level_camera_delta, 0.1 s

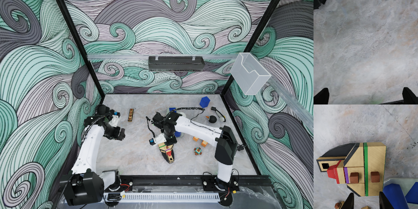R 72 750 344, 1 100 2, -30 -2 95, 31. L -243 700 365, 6 97 25, 98 -1 -18, 98. Camera 869, 0 75 66, 100 0 0

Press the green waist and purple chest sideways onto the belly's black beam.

R497504499498499500499 L497499499499499501501
